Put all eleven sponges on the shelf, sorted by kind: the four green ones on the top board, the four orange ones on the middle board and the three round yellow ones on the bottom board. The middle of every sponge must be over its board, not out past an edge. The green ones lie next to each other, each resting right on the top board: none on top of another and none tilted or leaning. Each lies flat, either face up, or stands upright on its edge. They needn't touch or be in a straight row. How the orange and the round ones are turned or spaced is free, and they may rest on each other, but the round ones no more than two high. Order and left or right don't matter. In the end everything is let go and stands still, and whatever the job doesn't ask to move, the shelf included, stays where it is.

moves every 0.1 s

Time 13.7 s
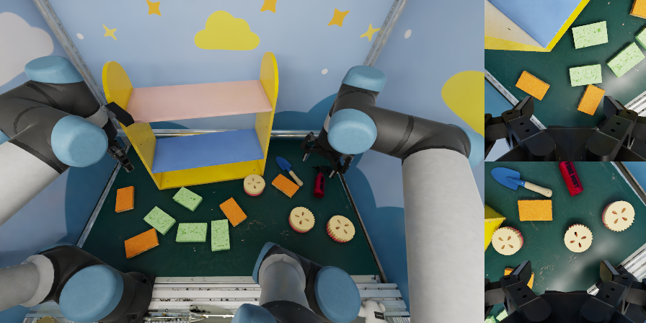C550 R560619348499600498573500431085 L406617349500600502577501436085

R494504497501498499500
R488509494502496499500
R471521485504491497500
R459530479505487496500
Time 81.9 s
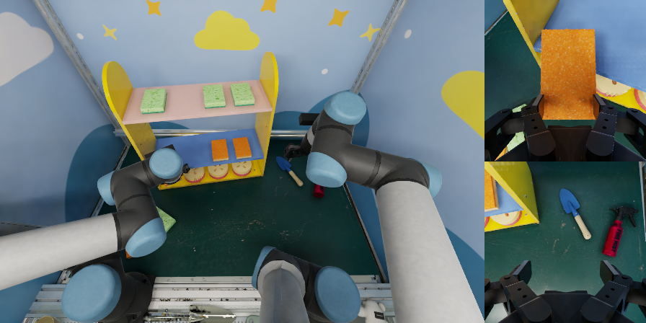C550 R552626362500595531600500500085 L431654361472586542584501555056

L496489547495526497490
L492495541495522497490
L492498538495520498490
L492504530497515499490
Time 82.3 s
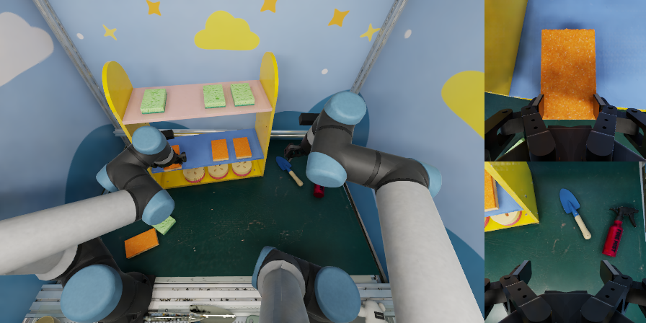C550 R552626362500595531600500500085 L429652378489590542597500525056

L494509525498511499490
L497510515499505499490
L499509509
L500504503500500500529
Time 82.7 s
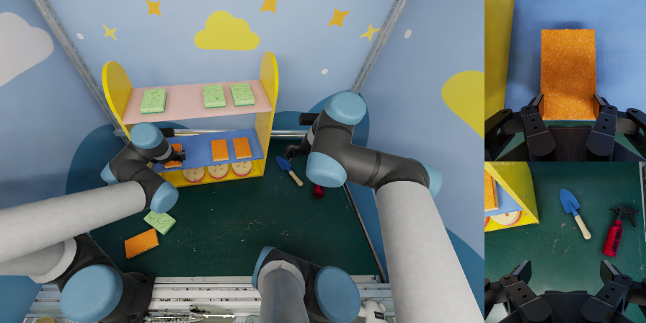C550 R552626362500595531600500500085 L427656383493591542598500518056

L500502502500500500529
L500500501500500500529
L500500500500500500522
L500499501500500500509
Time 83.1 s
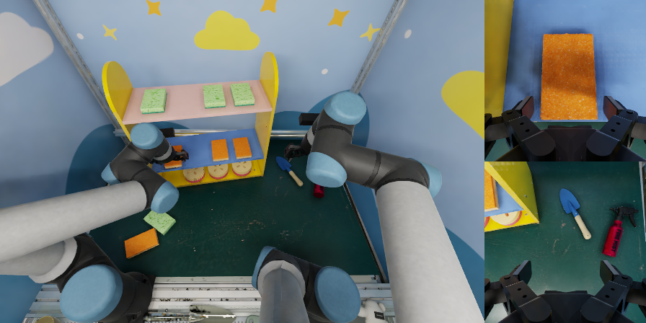C550 R552626362500595531600500500085 L427656383493591542598500518085

hold
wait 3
L501495492
L502489485500498500500
L501488470502488500500
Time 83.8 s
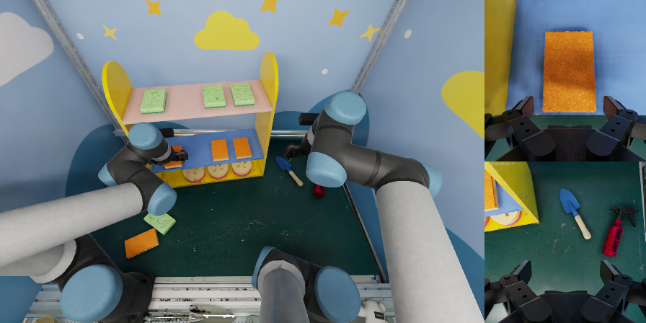C550 R552626362500595531600500500085 L428654380492591541598500520085

L499491461503478501500
L494501453504467502500
L491508452504461502500
L488516451505457503500
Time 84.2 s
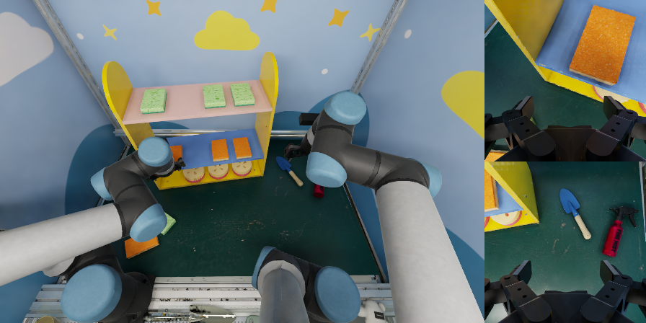C550 R552626362500595531600500500085 L426653366476589539586501552085

L487518451505456503500
L484522448504454505500
L483523446503453505500
L481525442502451506500
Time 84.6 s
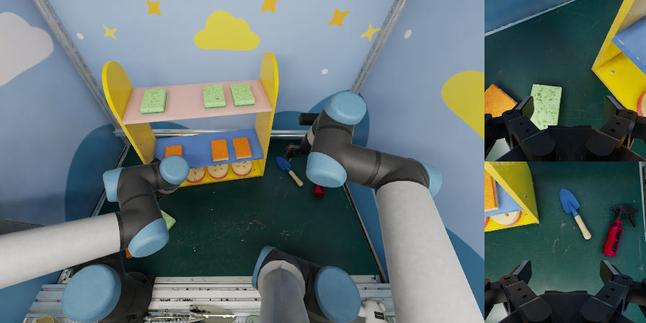C550 R552626362500595531600500500085 L419662345450584519536500593085

L481525441502451505500
L480528439501451506500
L480530440500452506500
L482532449499460505500
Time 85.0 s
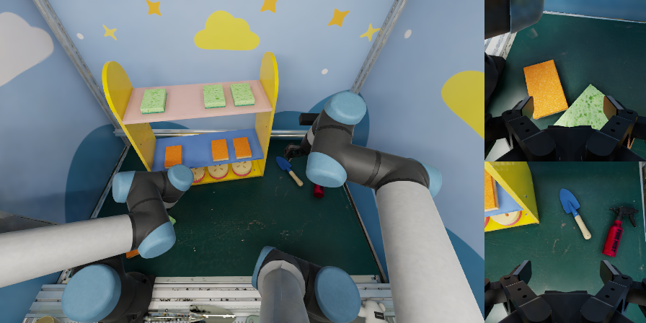C550 R552626362500595531600500500085 L412672323443581486476500597085

L485532458499468504500
L491526476499482502500
L495520488499490502500
L498511498
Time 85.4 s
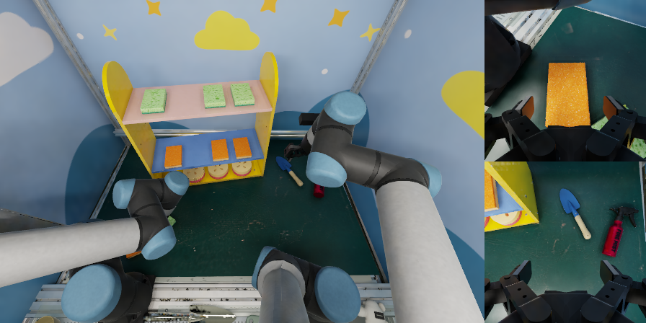C550 R552626362500595531600500500085 L409681315445579472454500589085

L499505498
L499501499
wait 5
L499506499
L497511498
